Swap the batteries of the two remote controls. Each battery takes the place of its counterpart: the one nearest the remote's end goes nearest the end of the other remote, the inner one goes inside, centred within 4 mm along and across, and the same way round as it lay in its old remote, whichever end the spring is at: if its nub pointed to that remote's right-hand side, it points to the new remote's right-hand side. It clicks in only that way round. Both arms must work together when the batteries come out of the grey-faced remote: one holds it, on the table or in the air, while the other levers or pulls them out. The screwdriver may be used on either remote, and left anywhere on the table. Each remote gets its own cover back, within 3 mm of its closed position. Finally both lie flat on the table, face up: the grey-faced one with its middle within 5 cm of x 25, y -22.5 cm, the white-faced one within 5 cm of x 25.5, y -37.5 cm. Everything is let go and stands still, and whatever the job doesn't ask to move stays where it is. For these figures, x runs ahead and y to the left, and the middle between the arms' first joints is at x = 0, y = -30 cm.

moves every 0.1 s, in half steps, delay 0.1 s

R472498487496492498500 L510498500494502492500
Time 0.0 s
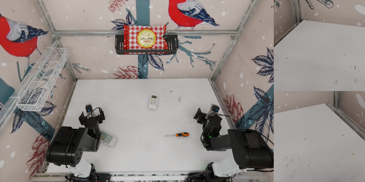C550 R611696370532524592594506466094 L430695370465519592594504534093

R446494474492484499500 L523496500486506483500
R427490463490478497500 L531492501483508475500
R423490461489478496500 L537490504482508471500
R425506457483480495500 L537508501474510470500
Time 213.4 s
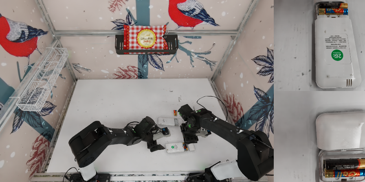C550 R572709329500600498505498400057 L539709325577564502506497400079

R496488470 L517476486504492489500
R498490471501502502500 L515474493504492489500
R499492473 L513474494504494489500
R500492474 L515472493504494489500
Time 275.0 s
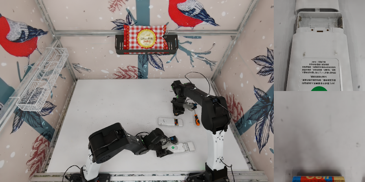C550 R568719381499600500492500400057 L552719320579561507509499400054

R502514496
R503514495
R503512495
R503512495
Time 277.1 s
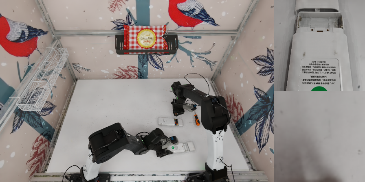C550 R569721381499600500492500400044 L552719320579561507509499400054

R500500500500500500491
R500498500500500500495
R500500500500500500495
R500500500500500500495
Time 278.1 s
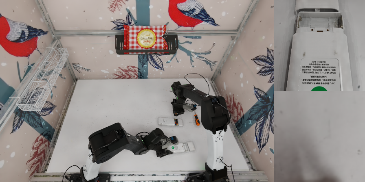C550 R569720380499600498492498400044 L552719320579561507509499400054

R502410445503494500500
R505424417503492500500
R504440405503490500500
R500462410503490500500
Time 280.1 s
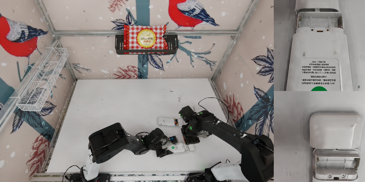C550 R572709327499600499511499401044 L552719320579561507509499400054

R499492476502500499500
R500492474
R503494478
R502492483
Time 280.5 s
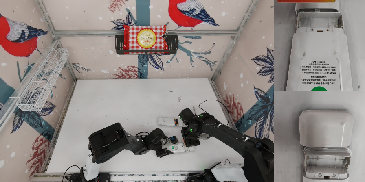C550 R572709324499600499512499401044 L552719320579561507509499400054

R501492489
R501492492
R501492492
R501492492
R501492492
R499492493
R499492493
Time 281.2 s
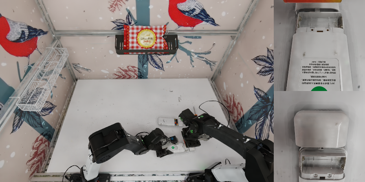C550 R572709323500600499512499401044 L552719320579561507509499400054

R501494494
R502494496
R502494496
R502494496
R502494496
R502494496
R500496497
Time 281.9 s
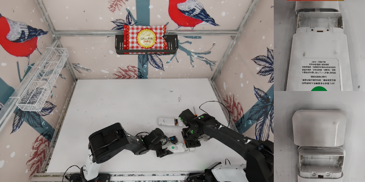C550 R572708323500600500512500401044 L552719320579561507509499400054

R500498497
hold
hold
hold
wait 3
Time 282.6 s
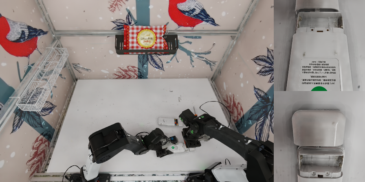C550 R572708323500600500511500401044 L552719320579561507509499400054

hold
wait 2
R500514497501502502500
R500526497501504502500
R499532498
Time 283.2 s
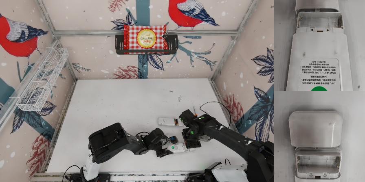C550 R573710321501600498510498401044 L552719320579561507509499400054

R493524508
R492520512505502503500
R492520512
R493522511
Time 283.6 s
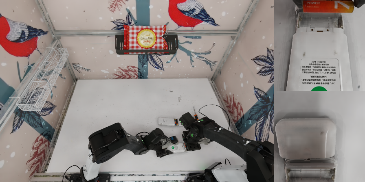C550 R573713320500600499509499400044 L552719320579561507509499400054

R493518511
R493518511
R493520511
R495520509
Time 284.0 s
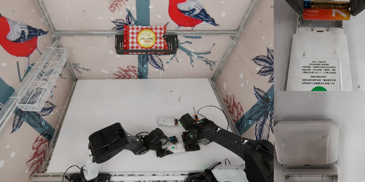C550 R573715320500600500509500400044 L552719320579561507509499400054

R495514509
R493508511
R493506511
R495506509
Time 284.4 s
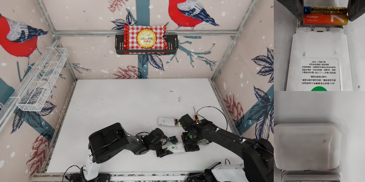C550 R573717321500600500509500400044 L552719320579561507509499400054

R495506507
R495504507
R495504507
R495504507
R495504507
R497504505
R497504505
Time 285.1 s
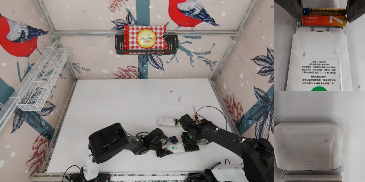C550 R573717321500600500509500400044 L552719320579561507509499400054

R497502505
R497502505
R497502505
R497502505
R497502505
R497502505
R497498505
R498496507502502503500
R498498507
R498500507
R498500507
R498502507501502502500
R498502507
R497502505
R498502507
R498502507
R498502507
R498502507
R498502507
R498502507
R498498507
R498494507
R498496507
R498496507
R498496507
R498496507
R498496507
R497496505
R497496505
R497496505
R497496505
R497496505
R498496504
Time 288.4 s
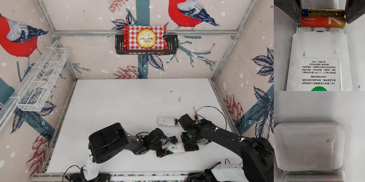C550 R573717321500600500509500400044 L552719320579561507509499400054

R498496504
R498496504
R498496504
R498496504
R498494504
R498496504
R498496501
hold
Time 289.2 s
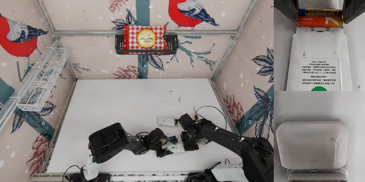C550 R573717322500600500509500400044 L552719320579561507510499400054

hold
R500500500
R500502500
R500504500
R500506500
R500506500
R500504500
R499504498
R500504497
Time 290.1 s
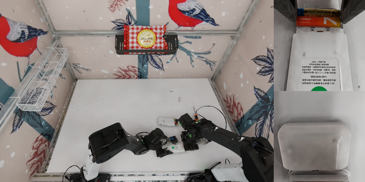C550 R573717322500600500508500400044 L552719320579561507510499400054

R499504498
R500504497
R500504497
R500504497
R499504496
R499504496
R500504497
R500504497
R499504496
R499504496
R499504496
R500504497
R499504496
R499504496
R500504497
R500504497
R499504496
R499504496
R500504497
R500504497
R500504497
R499502496
R499500496499498498500
R499500496
R499500496
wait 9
R502498496
R501498494
R501498494
R502498496
R502498496
R502498496
R502498496
R502498496
R502498496
hold
hold
hold
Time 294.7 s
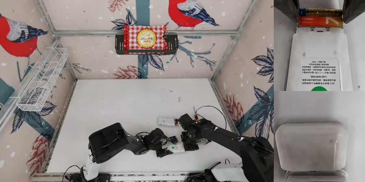C550 R573717322501600500508500400044 L552719320579561507510499400054

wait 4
R499502498
R497502500
R497502500498498501500
hold
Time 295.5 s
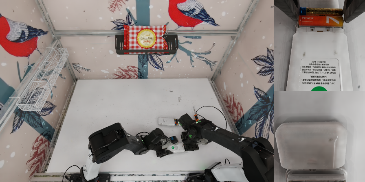C550 R573717322500600500508500400044 L552719320579561507510499400054

R498502501498498501514
R498502501500498500510
R498502501500498500505
hold
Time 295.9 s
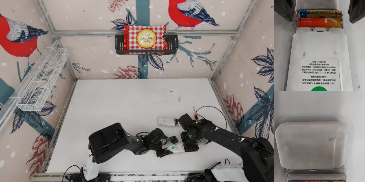C550 R573717322500600500508500400054 L552719320579561507510499400054

hold
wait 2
R496488501498498501495
R493474501498500501495
R491474502498500501491
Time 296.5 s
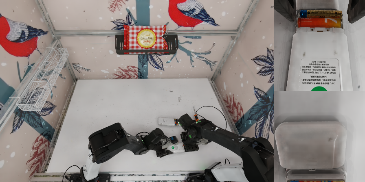C550 R573716321501600500509499400050 L552719320579561507510499400054

R488478504501500502491
R491488502501502502491
R491492502500502503491
R494492505502504503491
